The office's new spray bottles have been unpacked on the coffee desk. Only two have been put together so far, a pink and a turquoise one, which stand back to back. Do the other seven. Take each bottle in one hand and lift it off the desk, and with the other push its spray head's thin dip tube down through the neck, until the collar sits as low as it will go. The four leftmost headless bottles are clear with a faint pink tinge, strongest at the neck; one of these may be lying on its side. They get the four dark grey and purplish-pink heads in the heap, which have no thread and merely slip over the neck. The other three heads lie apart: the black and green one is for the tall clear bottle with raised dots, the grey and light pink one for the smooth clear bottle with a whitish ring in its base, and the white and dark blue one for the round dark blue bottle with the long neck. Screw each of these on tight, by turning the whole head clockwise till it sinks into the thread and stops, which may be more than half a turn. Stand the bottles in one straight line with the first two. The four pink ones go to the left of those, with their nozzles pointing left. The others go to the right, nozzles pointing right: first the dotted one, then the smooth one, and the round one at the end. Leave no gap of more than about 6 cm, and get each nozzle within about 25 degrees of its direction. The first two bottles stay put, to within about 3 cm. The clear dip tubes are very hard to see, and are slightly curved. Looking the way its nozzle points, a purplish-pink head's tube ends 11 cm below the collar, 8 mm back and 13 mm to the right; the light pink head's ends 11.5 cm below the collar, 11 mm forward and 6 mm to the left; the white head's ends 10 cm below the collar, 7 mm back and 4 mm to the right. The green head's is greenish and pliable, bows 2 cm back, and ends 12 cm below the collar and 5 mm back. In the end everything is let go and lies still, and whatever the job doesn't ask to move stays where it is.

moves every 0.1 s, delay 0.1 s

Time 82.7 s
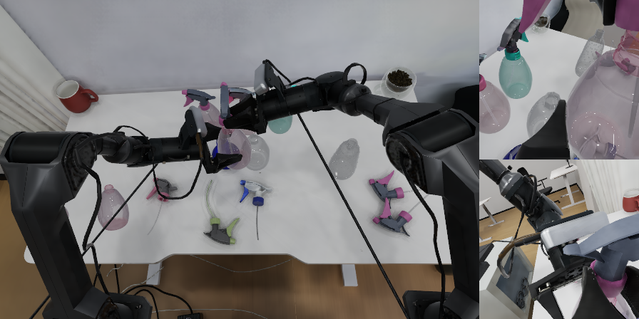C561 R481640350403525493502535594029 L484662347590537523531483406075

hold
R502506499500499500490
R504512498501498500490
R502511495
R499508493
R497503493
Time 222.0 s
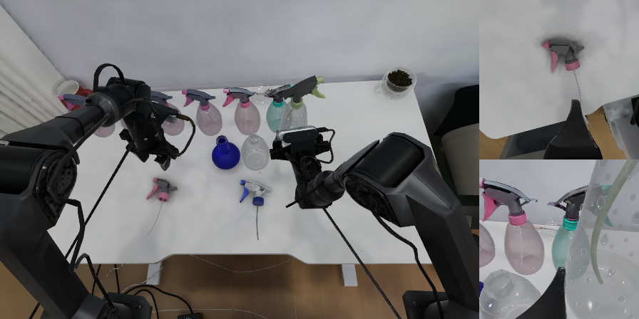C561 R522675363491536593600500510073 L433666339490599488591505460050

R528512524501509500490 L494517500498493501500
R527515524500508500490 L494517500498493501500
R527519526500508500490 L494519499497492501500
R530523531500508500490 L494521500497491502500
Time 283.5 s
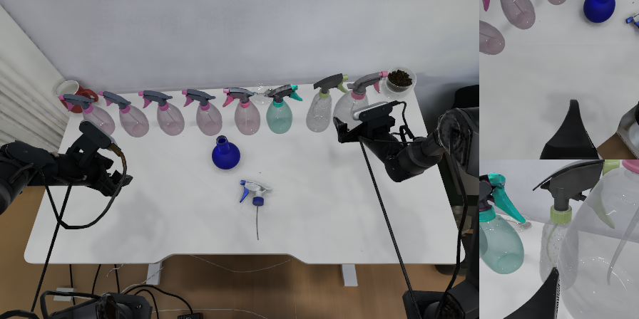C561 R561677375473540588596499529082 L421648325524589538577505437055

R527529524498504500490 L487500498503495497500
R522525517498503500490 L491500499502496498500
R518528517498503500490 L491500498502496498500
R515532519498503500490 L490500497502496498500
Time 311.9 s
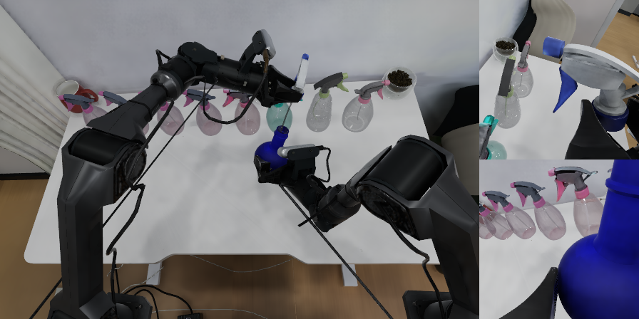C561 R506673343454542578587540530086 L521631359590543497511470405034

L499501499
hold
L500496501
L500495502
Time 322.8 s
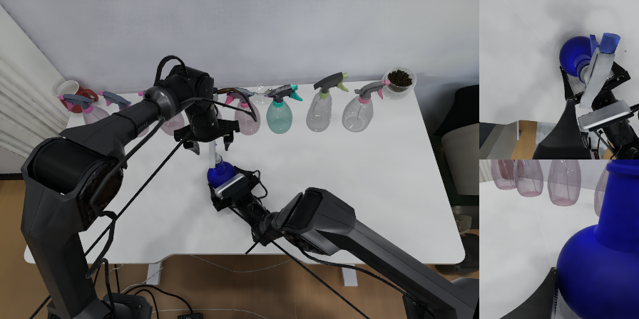C561 R470705346445529578582501558085 L469662344499600499599501511061

hold
hold
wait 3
L499500500500496500500
L499500501499492500500
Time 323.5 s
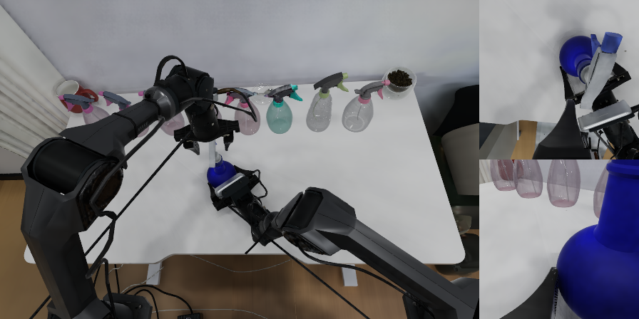C561 R470705346445529578582501557085 L469662344499600500599501512061

L498500501499484500500
L497501501499479500500
L497504500499476500500
L496505501499476500500
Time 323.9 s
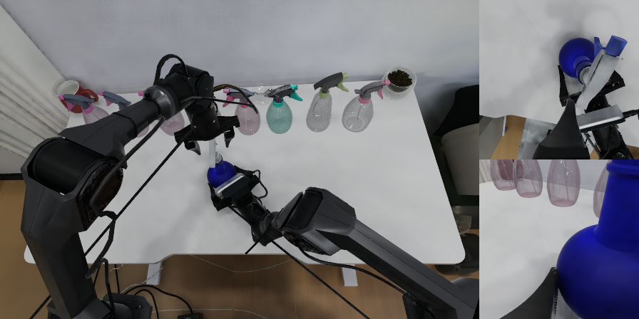C561 R470705346445529578582501557085 L469661345500600500596500528061

L496516500498482500500
L496527501498489500500
L497538499498495500500
L496542498498497501500
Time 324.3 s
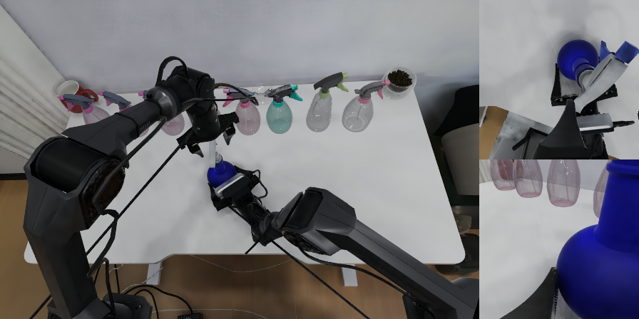C561 R470705346445529578582501557085 L470664346500600501590499544061

L497540497498498501500
L497528497
L496523497
L496521497
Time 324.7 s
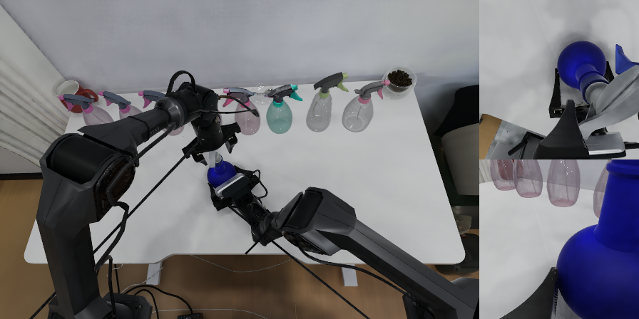C561 R470705346445529578582501557085 L470674346500600501589499545061

L496522497
L496521496
L495518496
L495514496
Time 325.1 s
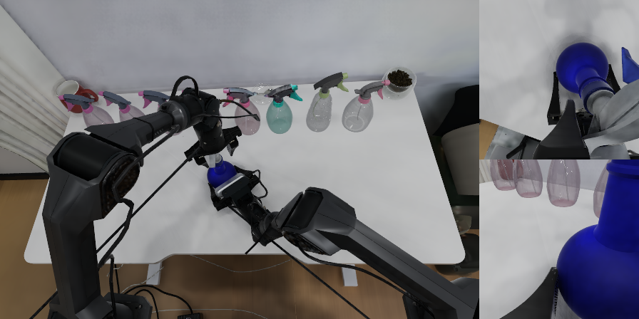C561 R470705346445529578582501557085 L470678346501600501589499545061

L495512496
L495511496
L495510496
L494509495497499501465
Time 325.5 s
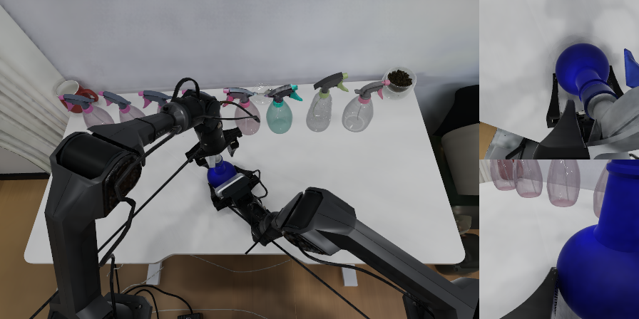C561 R470705346445529578582501557085 L470679346501600502589499545061

L494508495497499501465
L495508495497499501478
R498500499 L496508496498500501492
L497507496498500501493
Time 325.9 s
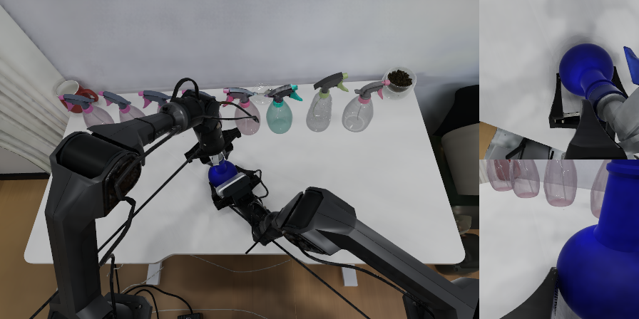C561 R470705346446529579583502556085 L469680346500600501589499546034

L497506496498500501493
R498499500 L497508496
R498498500 L498511497
R498497500 L498511497
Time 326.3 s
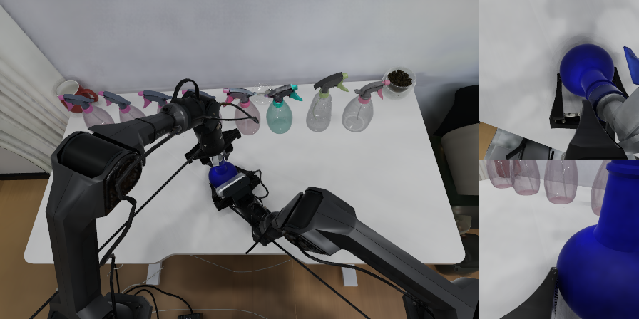C561 R471706346446531578582501556085 L469681346500600501589499546034

R498496501 L498509497
R498495501 L498509498
R498495501 L498509498499482500490
R498495501 L498509497498464500490
R498496501 L498509498498451499490
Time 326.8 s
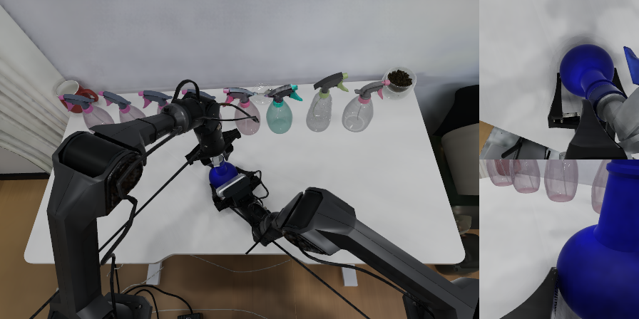C561 R471707346446531578582501557085 L469681346501600501584499554034

R498496501 L498509497498446499490
R498496501 L497509497498444500490
R499497501 L497506497498444499490
R499497501 L498504497498470500490
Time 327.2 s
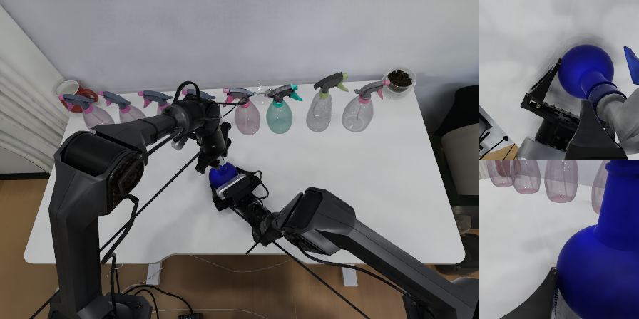C561 R471706346446531578582501557085 L470682346501600502540498592034

R499497501 L498505496498495501490
R499497501 L498507495498513502490
R499497501 L498507496498520502490
R499497501 L498506496498523502490
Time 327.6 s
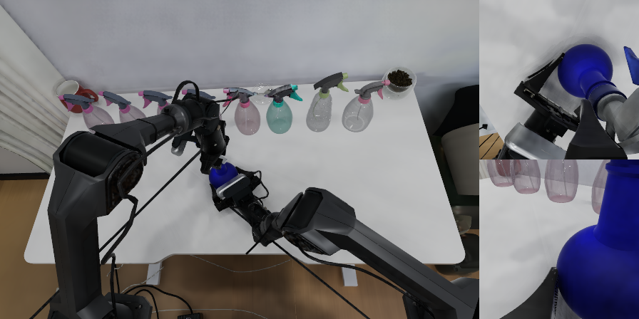C561 R471706346446531578582501557085 L470682346501600502530498595034

R499497501 L498506496498524502490
R499498501 L499505496499524502490
R499498501 L499505496499524502490
R499498501 L498504497499524502490
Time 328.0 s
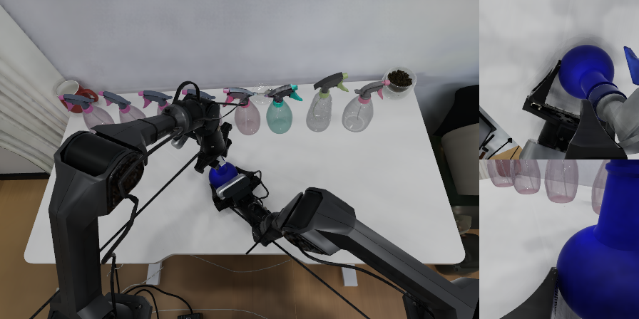C561 R471706346446530578582501557085 L469683346501600501553498585034

L498504497499524502490
L498504496499525502490
L498504497499525502490
L498504496499525502490
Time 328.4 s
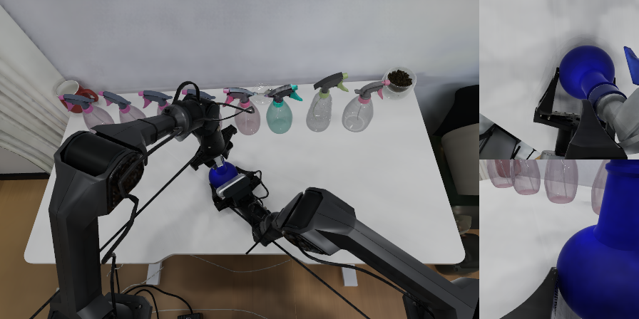C561 R471706346446530578582502557085 L469683346501600501573498569034

L498504496499525502490
L498504496499525502490
L498504496499525502490
L498504496498518502490
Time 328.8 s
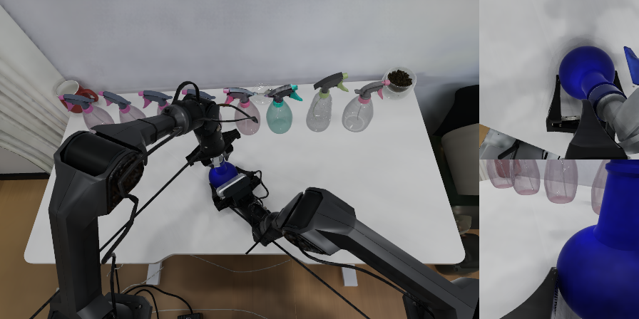C561 R471706346446530578583502556085 L469683346501600501588499548034

L498504496498510502490
L498504496498505501490
L498504497499503501490
L498504497499502501490
